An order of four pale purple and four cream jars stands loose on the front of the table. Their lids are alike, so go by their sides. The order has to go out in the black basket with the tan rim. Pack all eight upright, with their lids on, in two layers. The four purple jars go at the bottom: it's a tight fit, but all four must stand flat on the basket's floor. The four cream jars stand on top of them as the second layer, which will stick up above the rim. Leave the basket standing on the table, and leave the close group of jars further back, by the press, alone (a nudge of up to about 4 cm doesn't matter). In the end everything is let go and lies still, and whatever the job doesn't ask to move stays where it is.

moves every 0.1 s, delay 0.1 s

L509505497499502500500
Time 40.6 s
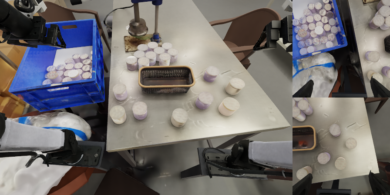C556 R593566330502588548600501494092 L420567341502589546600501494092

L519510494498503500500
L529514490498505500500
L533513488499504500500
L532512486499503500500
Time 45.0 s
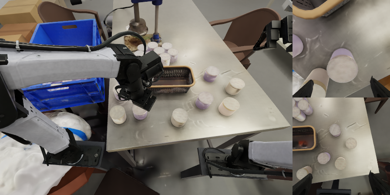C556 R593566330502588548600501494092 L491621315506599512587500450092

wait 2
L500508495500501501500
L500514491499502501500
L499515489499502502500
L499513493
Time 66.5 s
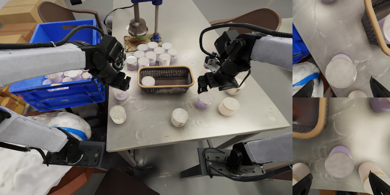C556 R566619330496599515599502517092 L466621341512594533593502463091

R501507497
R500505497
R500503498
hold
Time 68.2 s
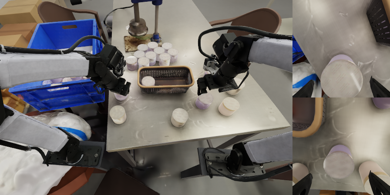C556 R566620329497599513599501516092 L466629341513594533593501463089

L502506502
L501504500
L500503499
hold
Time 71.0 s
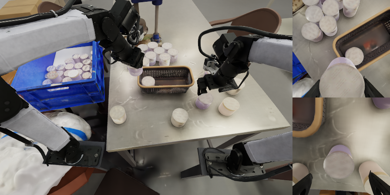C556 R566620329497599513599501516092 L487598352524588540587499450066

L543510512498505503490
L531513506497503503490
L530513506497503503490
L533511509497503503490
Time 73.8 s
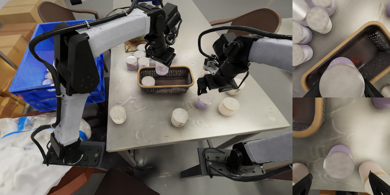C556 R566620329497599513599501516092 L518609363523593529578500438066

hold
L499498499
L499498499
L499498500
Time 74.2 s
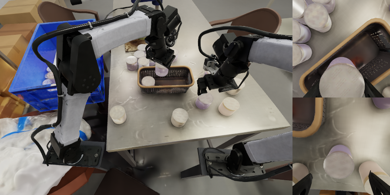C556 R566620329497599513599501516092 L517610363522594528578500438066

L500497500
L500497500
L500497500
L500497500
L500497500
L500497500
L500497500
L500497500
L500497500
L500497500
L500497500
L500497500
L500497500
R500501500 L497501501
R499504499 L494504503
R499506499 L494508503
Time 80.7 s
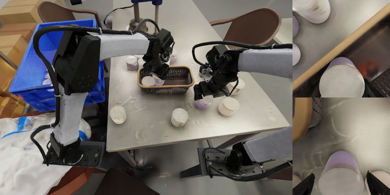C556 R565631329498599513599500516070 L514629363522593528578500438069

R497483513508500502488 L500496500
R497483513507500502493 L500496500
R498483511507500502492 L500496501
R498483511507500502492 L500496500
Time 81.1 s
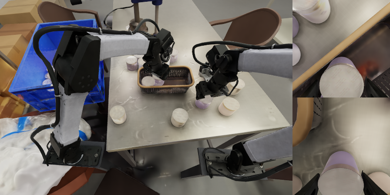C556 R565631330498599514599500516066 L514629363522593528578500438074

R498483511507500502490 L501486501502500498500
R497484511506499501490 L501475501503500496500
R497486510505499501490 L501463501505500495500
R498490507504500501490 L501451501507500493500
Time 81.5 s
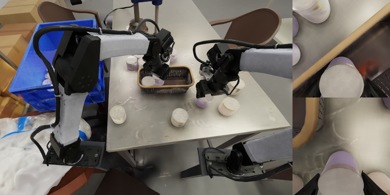C556 R564628332497598518599500516066 L514629362522594528578500438074

R499488504505500501490 L491450491506500494508
R499484504506500501490 L482456479504501496508
R499486503505500501490 L480471477501501499505
R499480503503499501490 L478482473499502501511
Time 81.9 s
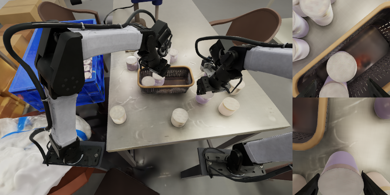C556 R564624333496597523599500516066 L511618359526591531578499438081

R499473501500498501490 L475489470498502502511
R498468502499497501490 L473490467498502502505
R494464506500495501490 L474486467499502501500
R491463507500494501490 L474486466499503501500
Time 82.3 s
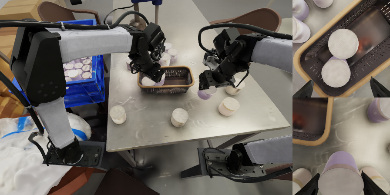C556 R564613333496597524598500517066 L502617349522594527578500437091

R490466507499495501490 L475488467499503502500
R481477512498494501490 L475490467499503502500
R472488517496494501490 L473492466499503502500
R468497517495494500490 L474493466499503502500
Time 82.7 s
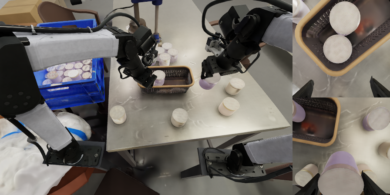C556 R561601337494596526598500521066 L494616340520595524577500436091

R467503518494495500490 L475492466499503502500
R465506520495496500490 L475493465499503502500
R466508520495497500490 L476494466499503502500
R466510519495498500490 L475495466499504502500
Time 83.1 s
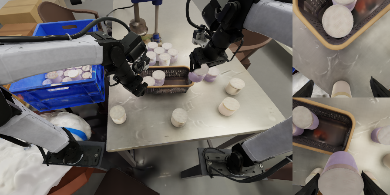C556 R550599344492597524596501528066 L484615330517596521576500435091

R465509520495498500490 L474496465498504503500
R466509520495498500490 L475497466498504503500
R467511519495497499490 L477498468499503502500
R469511517495497499490 L478500470499503502500
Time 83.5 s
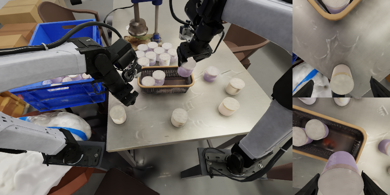C556 R540599352490597522595502531066 L476614319514598517575501434091

R472511515495498499490 L480500472499503502500
R480511509495499499490 L486500481
R487518502495499498490 L491505488499502502500
R491523497494500497490 L493509492498501502500
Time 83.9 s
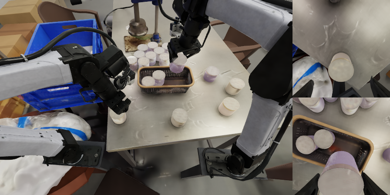C556 R532599357490597521594503533066 L470615312512598515574501432091

R493527494493500496490 L494511493497501502500
R494528494493500496490 L495510494497501502500
R495528494493500495490 L497509495497501501500
R496529493493500495490 L497510495497501501500
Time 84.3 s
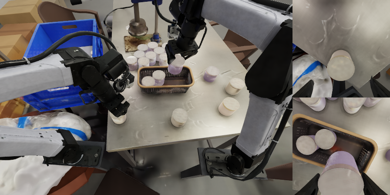C556 R530601357490598519594503533066 L469617310511599512573501432091

R497530493493499495490 L497510496
R498531493493500494490 L496510497498501501500
R499529493493500494490 L496508497498500502500
R499527494494500495490 L497506498
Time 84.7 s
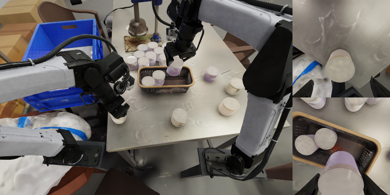C556 R529604357492598517594502533066 L468620309510599510573500432091

R500525494494500495490 L497504498
R500523494495500496490 L497503498
R500522494495500496490 L497503498
R500522494495499496490 L497503498
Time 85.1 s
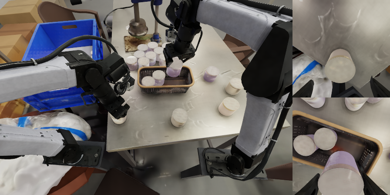C556 R529605357492598517594502533066 L468620309509599510573500432091

R500520494495499496490 L498502499
R500517495495500496490
R501511497497500497490
R501505498
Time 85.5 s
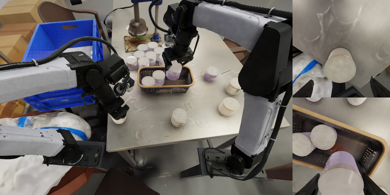C556 R529609356495599514594501534066 L467621309508599509573500432091

R501501499
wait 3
R498504498
R497509497
R497513497
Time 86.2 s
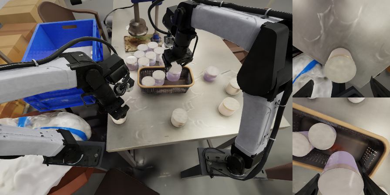C556 R529611355496599513594500533066 L467621309508599509573500432091

R497513499
R499513501
R500514501
R500518501
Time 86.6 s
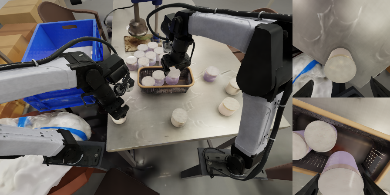C556 R528616354496599512594500534066 L467621309508599509573500432091

R499520501
R499513501
R499512500
R499513501
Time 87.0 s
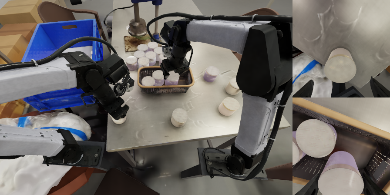C556 R528622354496599512594500533066 L467621309509599509573500432091

R499514501
R499513501
R499512501
R499511501
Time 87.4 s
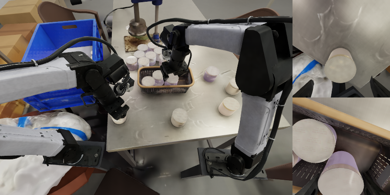C556 R528626354496599513594500533066 L467621309509599509573500432091

R499508501
R499508501
R498509502
R498508502
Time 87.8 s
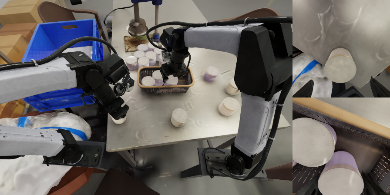C556 R528628354496599513594500533066 L467621309509599509573500432091

R499506501
R499503501
R499502501
R499502501
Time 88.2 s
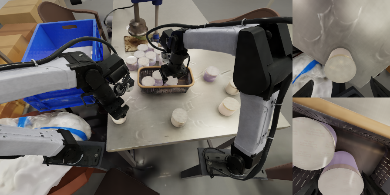C556 R528630354496599512594500533066 L467621309509599509573500432091

R499502502
hold
hold
hold
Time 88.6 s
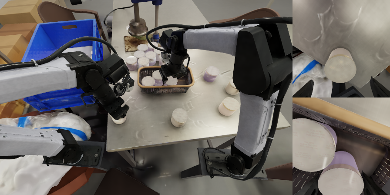C556 R527630354496599513594500533066 L467621309509599509573500432091

R500499500501500500514
R500497500501500501507
R500488500503500502500
R499477500505500503500
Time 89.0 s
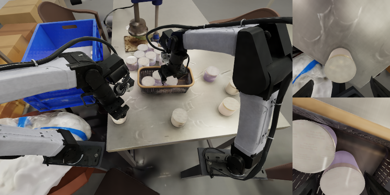C556 R527630355496599513594500533073 L467621309509599509573500432091

R500465500508500505500
R500453501511500506500
R512453505510503506510
R525460509509506504510
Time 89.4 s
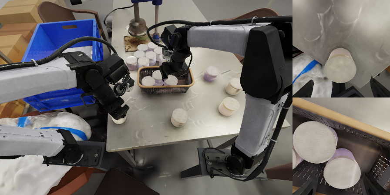C556 R527623355493598519594501533075 L467621309509599509573500432091

R529472508506506503505
R539480510505508502510
R542484511505508502510
R545484513506508502505
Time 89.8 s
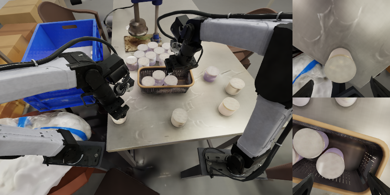C556 R537617358492597525597501524091 L467621309509599509573500432091

R546484513506507502500
R545485512507506502500
R545486512507505502500
R544487511506505502500
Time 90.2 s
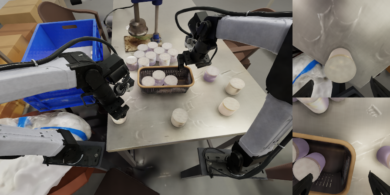C556 R550616363495595530599501515091 L467621309509599509573500432091

R544487511506505502500
R543488511506505502500
R542487511507505502500
R542487511507505502500
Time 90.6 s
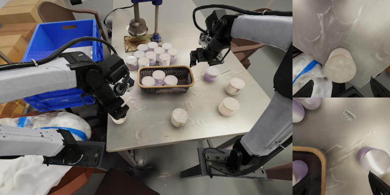C556 R566616367498594534600500505091 L467621309509599509573500432091

R542487510507505502500
R542488511506505501500
R539490510506505501500
R535490510506504501500
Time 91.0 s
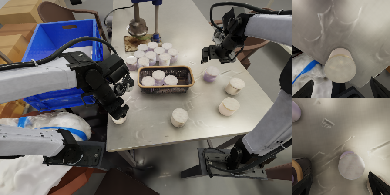C556 R580615371501592539600500496091 L467621309509599509573500432091

R524492508504502501500
R510500503501499501500
R501506502500498501500
R498510501499498501500
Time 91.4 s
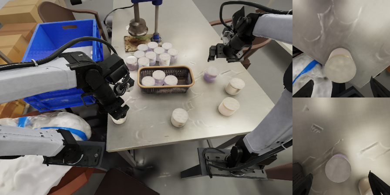C556 R587615373504591542600500492091 L467621309509599509573500432091

R498513497497498501500
R499514495496499501500
R498513496497499501500
R497512496497499501500
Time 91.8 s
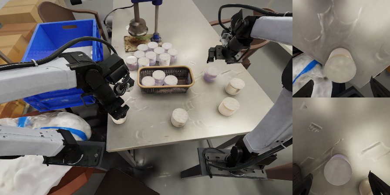C556 R587618372503592540600500492091 L467621309509599509573500432091

R496512496497499501500
R495512497497499500500
R496509497
R498506498
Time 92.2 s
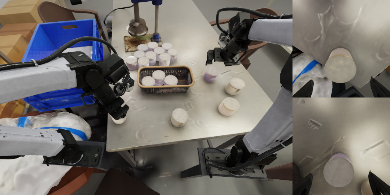C556 R585621371503593538600500493091 L467621309509599509573500432091

R500503499
R500503499
R500503499
R500503499
R500503499
R500502499
hold
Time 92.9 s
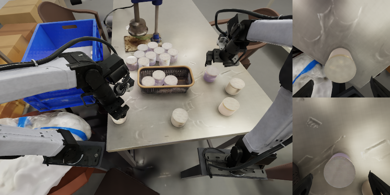C556 R585621371503593537600500493091 L467621309509599509573500432091

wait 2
R498507497
R497513495499500501500
R496515493
R497512497
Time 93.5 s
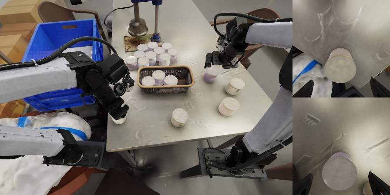C556 R585625370503593536600500492091 L467621309509599509573500432091

R497511498
R498510499
R498509499
R498507500
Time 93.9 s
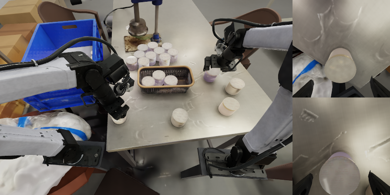C556 R585628369503593536600500492091 L467621309509599509573500432091

R498505502500499500493
R498504505501499500493
R498503504
R498501503
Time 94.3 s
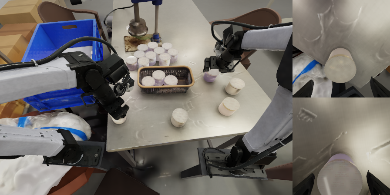C556 R585630370503593537600500492085 L467621309509599509573500432091

hold
hold
hold
R499499501
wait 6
R500486507504500500473
R500474513508500500473
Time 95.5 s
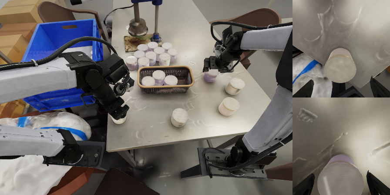C556 R585631370503593537600500493077 L467621309509599509573500432091

R500475513508500500488
R500475513507500500492
R500475513507500500492
R500475512507500500492
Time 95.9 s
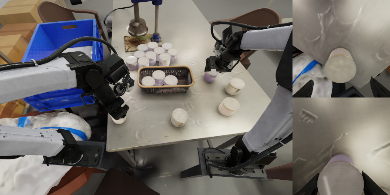C556 R585630371503593537600500493066 L467621309509599509573500432091

R500465512510500500490
R500453512513500500490
R498440511511506500490
R496433509508512500490
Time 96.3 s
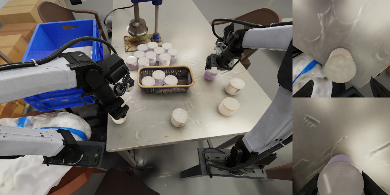C556 R585626372503591540600500493066 L467621309509599509573500432091

R486434506505519501490
R481438503505523501490
R473449500505525502490
R470459498505527502490
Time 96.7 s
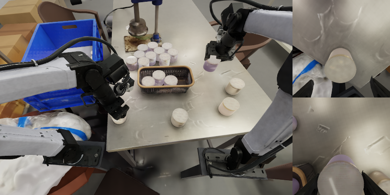C556 R577611372507592538598501480066 L467621309509599509573500432091

R479470498505523501490
R478478498505523501490
R476485497503524501490
R478490498502521501490
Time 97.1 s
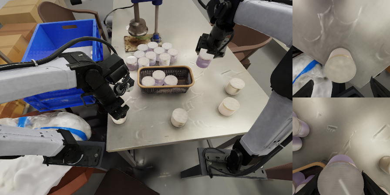C556 R565603369513592536592502460066 L467621309509599509573500432091

R475494499502522501490
R474496496501524501490
R478496498502521501490
R477495499503521501490
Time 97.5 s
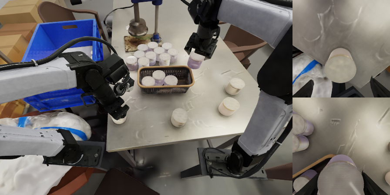C556 R553603367517593531584503446066 L467621309509599509573500432091

R481494499503521501490
R481495500503519500490
R488502501503514499490
R497507501502510497490
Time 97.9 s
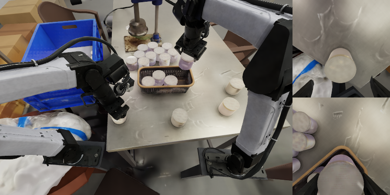C556 R544603365519594529575505434066 L467621309509599509573500432091

R504509500500507495490
R506511499499505494490
R505511499499503494490
R505511498499502494490
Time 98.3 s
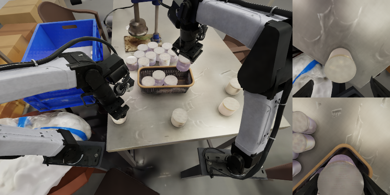C556 R544605365521594528572504431066 L467621309509599509573500432091

R505512497499502494490
R506513497498502494490
R506512498498502495490
R507510499499502495490
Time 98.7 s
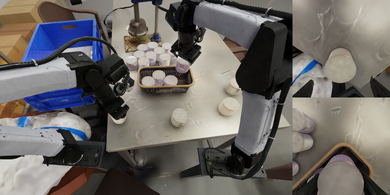C556 R543607365523594527573502431066 L467621309509599509573500432091

R507507499499502496490
R507506499500502496490
R506506499500502496490
R506506499500502496490
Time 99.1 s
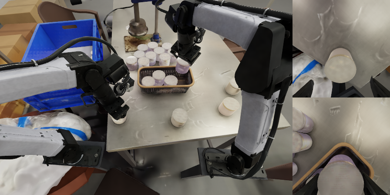C556 R543608365523594526572502431066 L467621309509599509573500432091

R505503500500501496490
R504502500
R502502500
hold
